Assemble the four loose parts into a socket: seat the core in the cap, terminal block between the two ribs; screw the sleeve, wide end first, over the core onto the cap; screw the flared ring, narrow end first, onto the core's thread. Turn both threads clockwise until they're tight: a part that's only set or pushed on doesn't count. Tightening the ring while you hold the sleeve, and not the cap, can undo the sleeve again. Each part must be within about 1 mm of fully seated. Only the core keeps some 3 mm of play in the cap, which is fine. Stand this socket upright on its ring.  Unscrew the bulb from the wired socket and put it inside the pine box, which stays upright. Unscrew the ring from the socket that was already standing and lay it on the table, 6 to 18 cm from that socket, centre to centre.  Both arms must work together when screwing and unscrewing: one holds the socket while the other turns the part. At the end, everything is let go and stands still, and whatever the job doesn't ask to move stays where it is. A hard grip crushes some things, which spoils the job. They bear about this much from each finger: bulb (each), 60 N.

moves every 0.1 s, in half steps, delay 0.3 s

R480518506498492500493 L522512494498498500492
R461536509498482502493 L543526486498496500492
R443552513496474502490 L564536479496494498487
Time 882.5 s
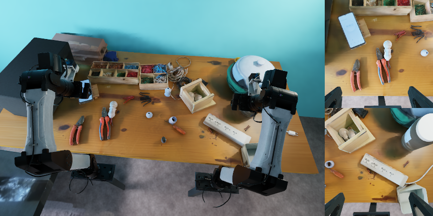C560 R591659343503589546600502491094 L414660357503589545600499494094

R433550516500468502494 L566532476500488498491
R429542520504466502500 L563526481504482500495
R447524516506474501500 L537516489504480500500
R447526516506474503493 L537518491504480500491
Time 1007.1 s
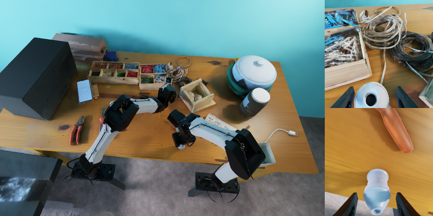C560 R532724322500600501595500532057 L517727411519550584598499478054

L500500500500500500484
L500500500500500500484
L500500500500500500492
L500500500500500500492
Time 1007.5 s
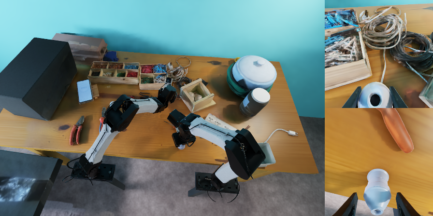C560 R532724321500600500595500532057 L517727411519550584598499478040

R500482502 L499484494500500500492
R500466502 L497468488
R498440504 L494450480496500496490
R497420506 L492430473491500493490
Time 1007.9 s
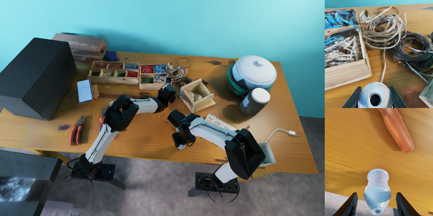C560 R532724321500600500595500532057 L517727411519550584598499478040

R493424517507508513500 L487428469481500484490
R494436527510514523500 L485428469472500472490
R491458537511520533507 L484442471463500465490
R480468548513522541507 L478458472457500463490
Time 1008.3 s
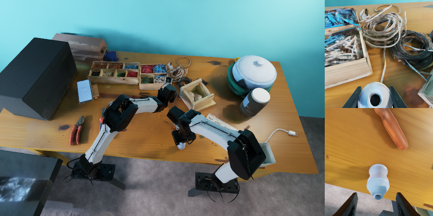C560 R531715323499600500595501531057 L516724410520553582597498477040

R469472559518524547507 L479466470455500462490
R463476561520524550500 L487460467454500460490
R461478563520526552506 L493448464454502458490
R459476566521526554500 L497440466456502456490
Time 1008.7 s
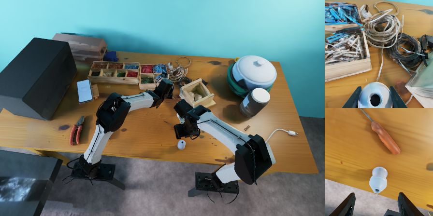C560 R531711329484599506597515520065 L513720408529564571596479480040

R458470570523526554505 L497434468458502455490
R458466572525526556500 L495434466458502455490
R456462574527526556505 L497434464456502456490
R458458576527526556500 L497434464456502456490
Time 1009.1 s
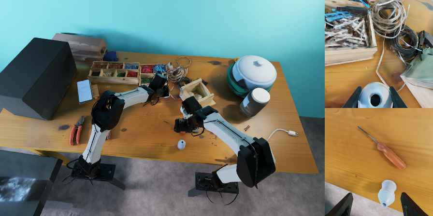C560 R529711337465593514594535507072 L511719405540572556591459488040

R456454578527528558505 L499432464456502456490
R459450580529528558500 L499430462456502456490
R459450580529528558506 L499430460456502456490
R461446582531528558500 L499426460456504456490
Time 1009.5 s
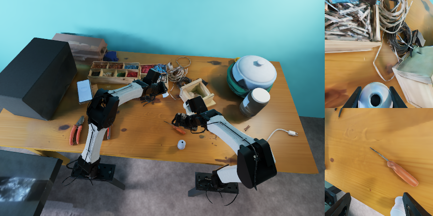C560 R525710345449581527584554496078 L509717403553574541581442501040

R463444583531528558500 L499426462458504455490
R465446583529528558500 L499424462458504455490
R467446583529528558500 L499426460456504456490
R467442583531528558500 L499426460456504456490
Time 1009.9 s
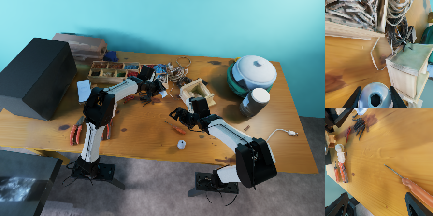C560 R522708354437565542568573489083 L507715400566571526569429516040

R471436581533528557500 L499428460456504456490
R472432577533528557500 L497432460458506457490
R481432560530522546500 L501440464467506467490
R486432553529522540500 L503450466478506474490
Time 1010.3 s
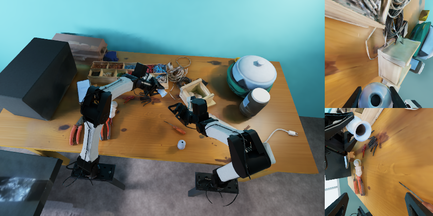C560 R518709363431548555548586485083 L505710398578561513554423532040

R486432547529520536500 L505458469484506481490
R485444541527518534500 L504464472487504485490
R487452533523516530500 L500466476489504489490
R490452523520512524500 L498470478493502491490
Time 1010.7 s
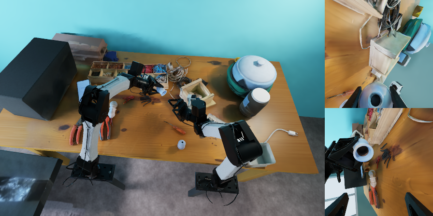C560 R516705372431531565530594487083 L505707396585552506545421542040

R492450521522512522500 L498472480493502493490
R492452521522510520500 L498472480496502494490
R490460521520510520500 L498470480496502494490
R490460523518512523500 L498472482
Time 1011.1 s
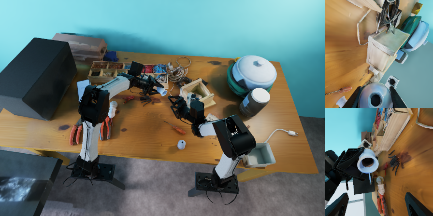C560 R515703375433522571520597489083 L506706395586550505543421544040

R490454519518510519500 L499474488
R491450515519508516500 L499482494
R493448513519504512500 L498498496
R493452511519504510500 L498508498
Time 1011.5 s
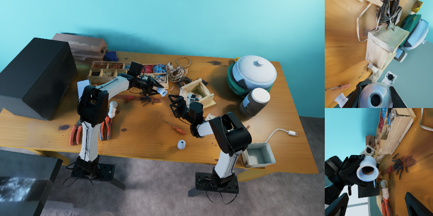C560 R515705377435518574514598489083 L506703394588548503542421544040

R493458511517502509500 L498510498
R493460509517502509500 L498508500
R493466507515502507500 L498508500
R494474504510500505500 L498506500
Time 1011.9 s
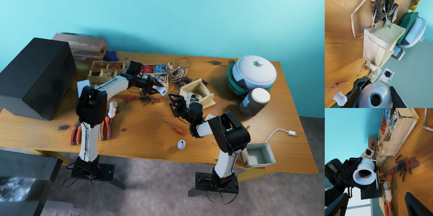C560 R515703378436515575512599491083 L506701393588547503541420544040

R496484502506500503500 L500506500
R500492502 L500506500
L500504500
L500504502
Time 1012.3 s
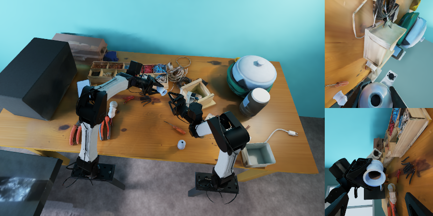C560 R514698379436508576509600497083 L505702393588547503541421545040

R500506500
R500504500
R500504500
hold
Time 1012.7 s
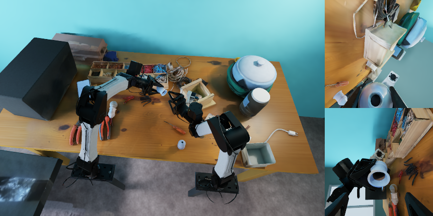C560 R514698379436507576508600498083 L505702393588548503541421545040

hold
R489504513
R480506524
R478508524
R480510520
R481512516
R483510517
R487510511
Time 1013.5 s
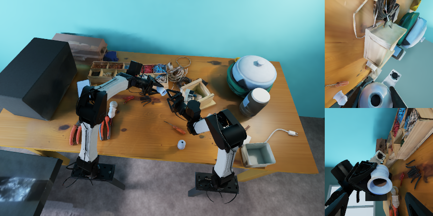C560 R511698383435506576508600498083 L505702393588548503541421545040

R491510509
R489510511
R487510513
R489510509
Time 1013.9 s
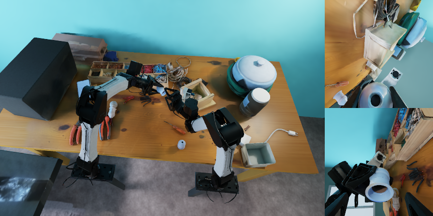C560 R509698385435506576508600498083 L505702393588548503541421545040

R491510507
R491510507
R493508507
R494508502
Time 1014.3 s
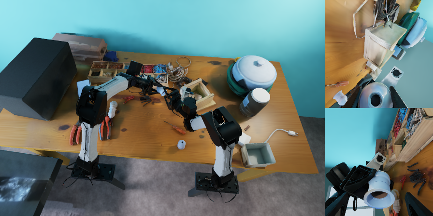C560 R507699387435507576508600498083 L505702393588548503541421545040

R498508500
R498508498
R498508498496500498494
R498508498496500498494
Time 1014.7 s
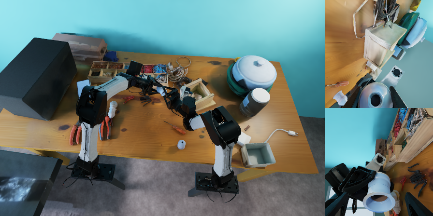C560 R507699388436507576508600498083 L505702393588548503541421545040

R498506498496500498488
R498504500498500498488
R500500500500500500488
R500496502500500500488
R500496502502500500488
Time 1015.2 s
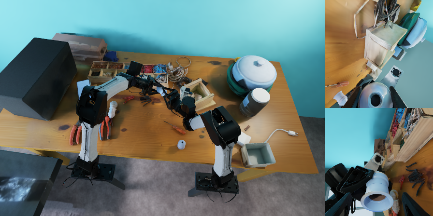C560 R506700388436509576509600496068 L505702393588548503542421545040

R500496502502500500488
R500496500502500500488
R500496500502500500488
R500496500502500500488
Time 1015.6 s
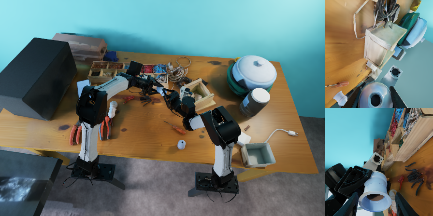C560 R506700388436509576509599496050 L505702393588548503541421545040

R500498500500500500488
R500498500500500500488
R500498500500500500494
R500498500500500500494
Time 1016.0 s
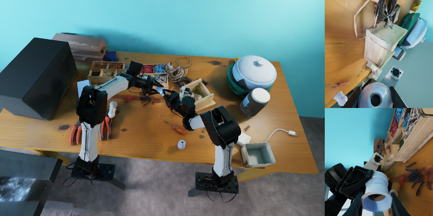C560 R506700388436509576509599496040 L505702393588548503542421545040

R500498500500500500494
R500498500500500500504
hold
hold
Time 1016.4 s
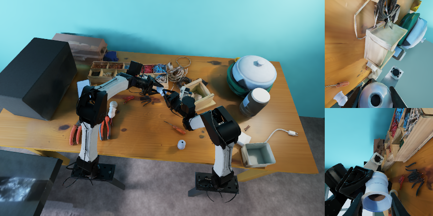C560 R506700388436509576509599496040 L505702393588548503542421545040

R500498500531496465500
R500498500560492431500
R500498500584490401500
R500498500597490386500
R502500500604488379500
R502500498608488375500
R502500498606488377500
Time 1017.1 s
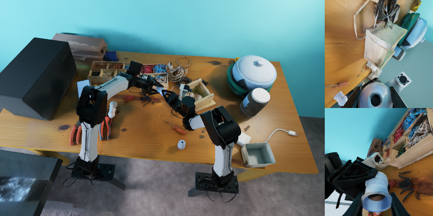C560 R506700388436509576543586527040 L505702393588548503542421545040

R502500498604488379500
R504500498602488381500
R504500496601490383500
R506500496601490383500
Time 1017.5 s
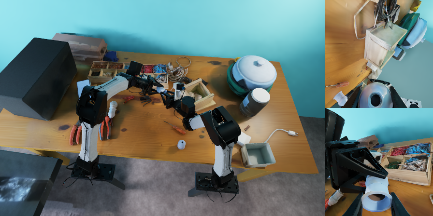C560 R506700388435509576575526561040 L505702393588548503542421545040

R506502496601490383500 L504498496
R509502491573492416500 L504498496
R515502487544496448500
R515502485522498474500
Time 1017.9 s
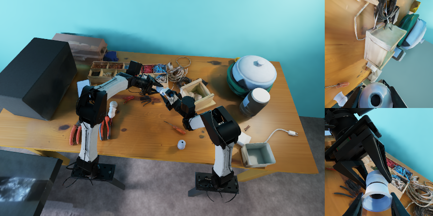C560 R506700388435509576565455561040 L505702394588548504541421545040

R515500487511500487500
R511500489505500494500
R511500491
R511500491
